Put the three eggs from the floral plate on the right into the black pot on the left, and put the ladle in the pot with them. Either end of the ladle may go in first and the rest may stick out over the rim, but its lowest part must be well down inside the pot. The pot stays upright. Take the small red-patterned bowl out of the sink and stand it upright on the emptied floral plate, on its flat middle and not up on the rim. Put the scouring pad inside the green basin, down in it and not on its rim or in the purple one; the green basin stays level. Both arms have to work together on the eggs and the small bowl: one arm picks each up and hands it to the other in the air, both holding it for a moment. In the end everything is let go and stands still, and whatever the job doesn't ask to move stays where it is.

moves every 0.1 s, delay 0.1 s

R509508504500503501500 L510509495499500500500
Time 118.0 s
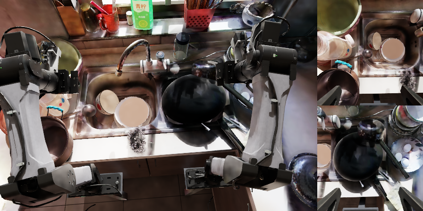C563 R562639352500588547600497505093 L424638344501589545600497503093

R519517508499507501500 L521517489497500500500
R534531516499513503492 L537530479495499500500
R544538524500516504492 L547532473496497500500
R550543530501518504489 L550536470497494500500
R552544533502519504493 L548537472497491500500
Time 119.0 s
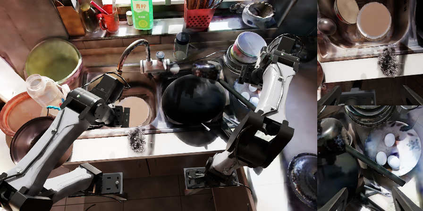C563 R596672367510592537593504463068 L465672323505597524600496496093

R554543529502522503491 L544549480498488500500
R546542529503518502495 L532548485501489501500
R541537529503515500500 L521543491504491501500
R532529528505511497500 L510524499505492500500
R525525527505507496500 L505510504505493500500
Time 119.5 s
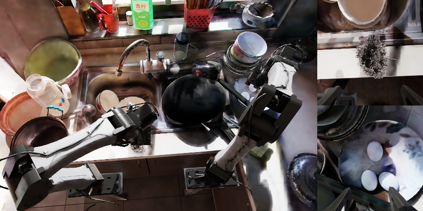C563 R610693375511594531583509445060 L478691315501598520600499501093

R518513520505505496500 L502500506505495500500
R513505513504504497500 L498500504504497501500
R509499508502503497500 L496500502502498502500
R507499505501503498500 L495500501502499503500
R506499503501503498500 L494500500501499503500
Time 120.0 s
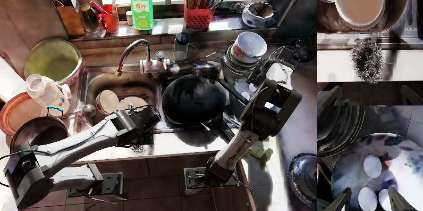C563 R613697380514593535582509443060 L479691316503597523600496505093

R506499503 L494500500501499503500
R506500503 L494500500501499503500
R505500502 L494500500501499503500
R505500501 L494500500501499503500
R504501501 L494500500501499503500
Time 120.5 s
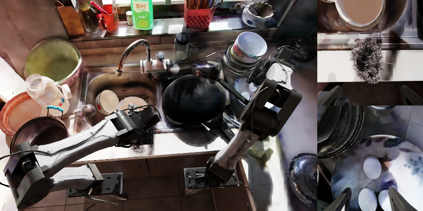C563 R613696380515592535582509443060 L479691316503597523600496505093

R504501501 L495500500501499503500
R504501501 L496501499
R504501500 L497501499
R504501500 L497501498
R504501500 L497501498
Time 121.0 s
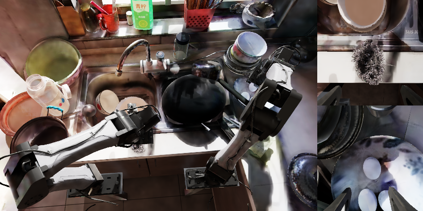C563 R614696380515592535581509442060 L479691317502597525600497506093

R503501501 L497501498
R503501501 L498501498
R503501501 L497501498
R503501501 L497501498
R503501501 L497501498
R502501501 L497501498
R502501501 L498501498
R502500501 L498501498
L498501498
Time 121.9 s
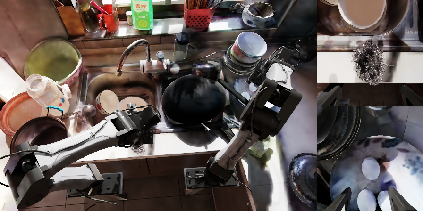C563 R614697380516592535581508441060 L479691317502597525600497506093

L497501498
L497501498
L497501498
L497501498
R500498501 L497501498
R500498501 L498501498
R497509504501497503500 L496514500499501502500
R494520507502494505500 L494526501498501503500
R494527510501494505500 L500535501497502500500
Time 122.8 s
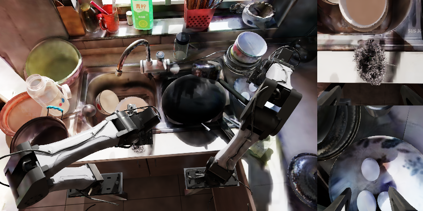C563 R614699381516593534581508441060 L476695315497597522600501506093

R495528511502495504500 L510535504496502495500
R499520514503497503500 L516531510499502491500
R502513519505498501500 L517529513500501490500
R500512519505498502500 L516526514500501491500
R499511519505497501500 L517524514501502491500
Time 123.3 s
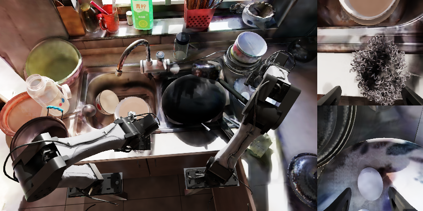C563 R616709384514593534581509442060 L475709316495598519600504505093

R498505515505497501500 L516515512501502492500
R496500512505497502500 L515507509501502492500
R498500503502499500500 L513500511503501493500
R500504495498501499500 L511498513505499495500
R499505494 L510498512505499495500
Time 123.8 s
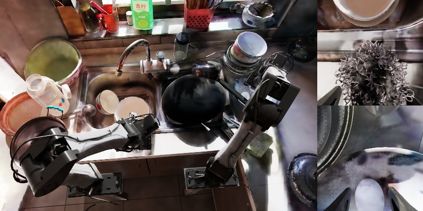C563 R617711386515592536581509442060 L476712317498598521600502504092

R498505494 L507499510504499496500
R497505495 L507499509503499497500
R496505495 L506499508503499497500
R496505496 L506499508503499497500
R496505496 L506498508503499497500
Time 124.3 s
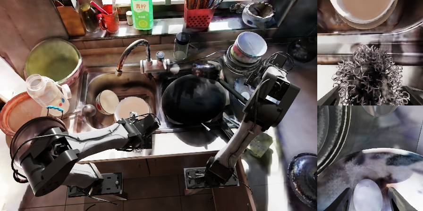C563 R618711386517592535581508441060 L476712318497598521600502504092

R496505496 L506498508502499497500
R496505496 L506499507502499496500
R496505496 L507499507502499496500
R496505496 L507498507502499496500
R496505496 L506499507502499496500
R496504496 L506499507502499497500
R497502498 L506499507502499497500
L506499507502499497500
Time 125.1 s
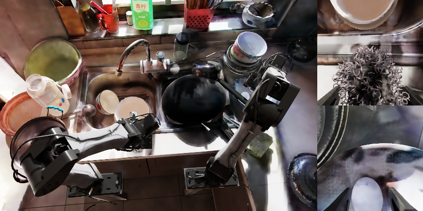C563 R617712385516593534580508441060 L476712318497598522600502504092

L507498507502499496500
L507498507502499496500
L506498507502500497500
L505498506502499497500
L505499506502499497500
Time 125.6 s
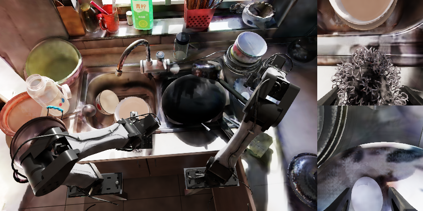C563 R617712385516593534580508441060 L477712319498597522600501504092

R499499500500499500494 L505499506502499497494
R499499500500499500494 L505498505501499497494
R499499500500499500489 L504499505501499498489
R499499500500499500489 L504499505501499498489
R499499500500499500489 L504499505501499498489
R499499500500499500489 L504498505502500497489
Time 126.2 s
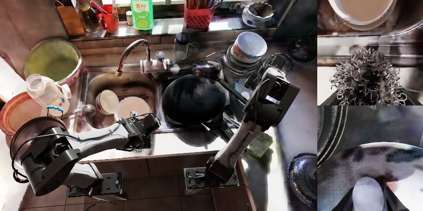C563 R617712385516593534580508441043 L477712319498597522600501504074

R499499500500500500489 L504498505502499497489
R499499500500500500489 L504498505502499497489
R499499500500500500494 L504498505501499497489
R499499500500499500494 L504498505501499497489
R499499500500499500494 L504498505501500497489
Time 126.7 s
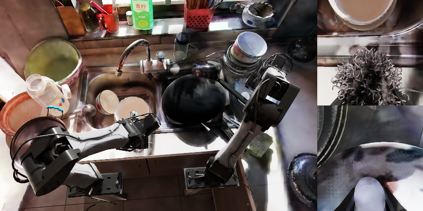C563 R617712385516593534580508441041 L477712319498597522600501504058

R499499500500500500504 L504498505501500497489
L504498505501499497494
L504498505501499497494
R498480496502497503500 L504477505500500495494
R496461491503495505500 L505456506498501492504
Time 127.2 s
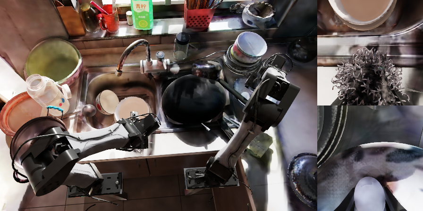C563 R617712385516593534580508441041 L477712319498597522600501505058

R494449485503494506500 L495439513501499495500
R493437485504494506500 L485432517503498499500
R488439490505495507500 L466439522503494504500
R478449492503495510500 L452446528503491507500
R457451490501491517500 L443453539506488508500
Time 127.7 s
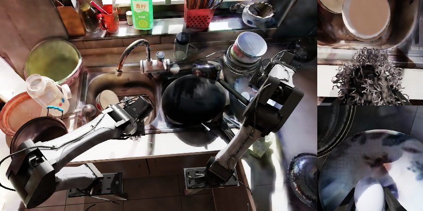C563 R614700379507595532582513444041 L470690329498596528599497515058

R442447487501488523500 L442458545508487507500
R429440486503485526500 L443462549510487507500
R420437485505484527500 L444464552510488507500
R415443481505484527500 L445469555510489507500
R412450477505485527500 L445472558510489506500
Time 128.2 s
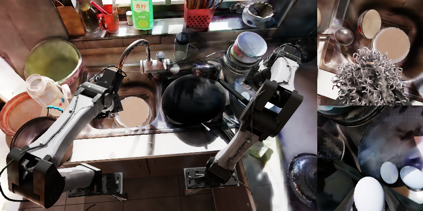C563 R592687373478594528583533455041 L445678346483593534592503539058

R411459473505486527500 L445475561511489506500
R410467468504487526500 L445475567514490505500
R411473467504488525500 L445477570515491505500
R413476469505489524500 L443478571516491505500
R414477470505490524500 L442480573516491505500
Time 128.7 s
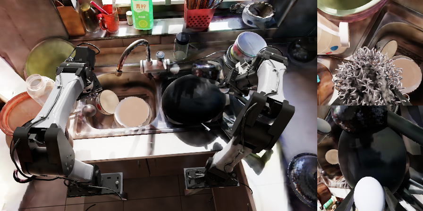C563 R561680361452585522579553470041 L421675365470589534583506556058

R416477471506492523500 L441481573516491505500
R418477474506493523500 L440482573516491505500
R420476476507494523500 L439482573515491506500
R422476479507494523500 L438488571514492505500
R423477479507494524500 L438494569512492504500
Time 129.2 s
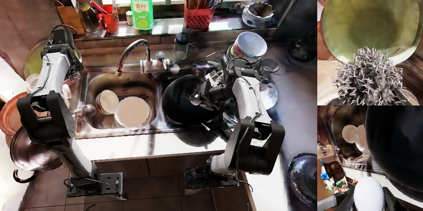C563 R529679345433573513571568481041 L397675388461584537573504568058

R423476481507495524500 L444513560506493499500
R424475481506495524500 L451529553501495495500
R435474487506496522500 L465545536495498491500
R446473494506497521500 L477554522491500486500
R467474503505500517500 L489547511491502486500
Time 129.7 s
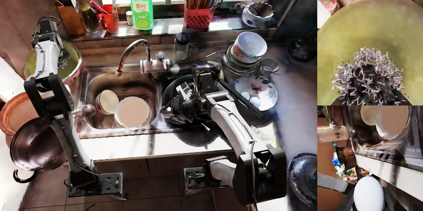C563 R503678333420559507558580488041 L377689407461586532566502575058

R482475506505501513500 L495536507494503488500
R491476507505501510500 L500527502496503491500
R493478503505499508500 L500522503499503493500
R494481500504498508500 L499514504501502495500
R495482499504497507500 L498508505502502496500
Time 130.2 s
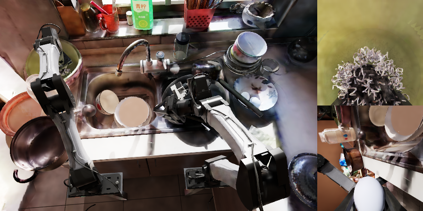C563 R499677335417555510554583486041 L376702408468591525566502575058

R495482499505497507500 L497505505502502497500
R495482498505497507500 L497505505502502497500
R495482498505497507500 L497505505502502497500
R495482498505497507500 L497505505502502497500
R495482498504497507500 L497504505503502497500
R495483498504497507500 L497502505503502497500
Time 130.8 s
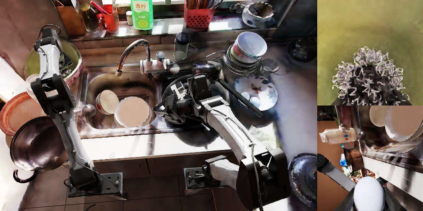C563 R499676335417554510553584487041 L376703407470592525567502574057

R496485499504497506500 L497498506503501499500
R496487499503497505500 L499498506503501499500
R497488499503498504500 L499498506503501500500
R497488499503498504500 L499497506503501500500
R497488499503498504500 L499497506503501500500
R497488499503498504500 L499497506503501500500
R497488499503498504500 L499497506503501500500
R497488499503498504500 L499497506503501500500
R497489500503498504500 L499497506503501500500
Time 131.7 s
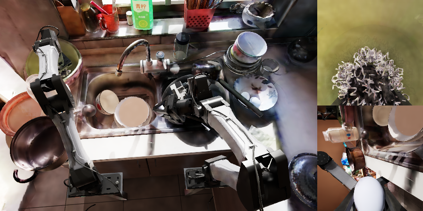C563 R498674334415552510551585489041 L376704407471592525567501574057

R498492501502498503500 L499497505
R498494502 L499497504
R499496502 L499498503
R500496502 L499498503
R500496503 L498498502
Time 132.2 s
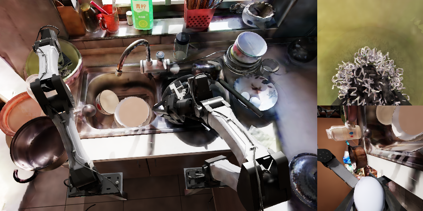C563 R498673334414550509549586490041 L376704408471592527568500574057

R500496503 L498498502
R500497503 L498498502
R500497503 L499498502
R500497503 L499498502
R500497503 L499498502
R500497503 L498498502
R500497503 L499498502
R500497503 L499498502501500500524
R500497503 L499498502501500500524
R499497503 L499498502501500500514
R499497502 L499498502
R499497503 L498498502
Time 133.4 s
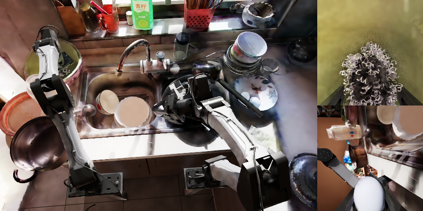C563 R498673334414550508549587490041 L376703408471592527568500574080

R500497503 L499498502
R500497503 L502486498
R500497503 L505474495
R500497503 L514453490500502499500
R500497503 L522438484500504498500
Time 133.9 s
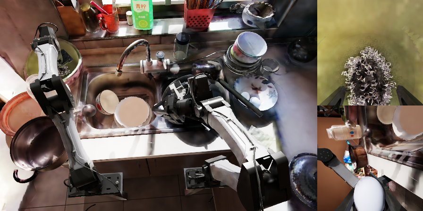C563 R498673334414550509549587490041 L375697410470590530568498574080

R500498502 L540437477502512496500
L553431473506520495500
L565433474512528495500
L569436489520534495500
L567452489522536494500
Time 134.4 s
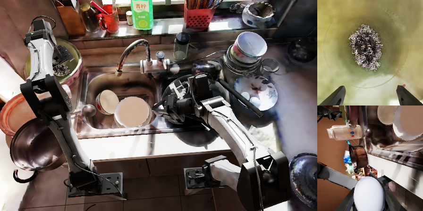C563 R498673334414550509549587491041 L391680399484592537581491558080

L564465485522537494500
L561473475521538494500
L560470470523539495500
L560468465525540495500
L559469460525540495500
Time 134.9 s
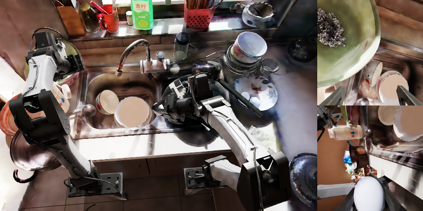C563 R498672334414549509549587492041 L413676386512584553595475518080

L557474454524540495500
L555478449523540495500
L555482444523541494500
L552483441522540494500
L553483441522540494500
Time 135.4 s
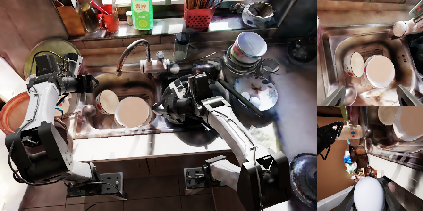C563 R498672334414550509549587491041 L434672366543570557590471468080

L555484440521540493500
L557486438519540492500
L559488436517539491500
L561487439517539490500
L563485441516539489500
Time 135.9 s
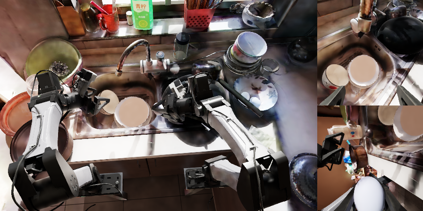C563 R498672334414550509549587491041 L451668348568555548565483426080

L566482447516539488500
L565479451516537487500
L564483458514533487500
L563486463512528488500
L557494475508519490500
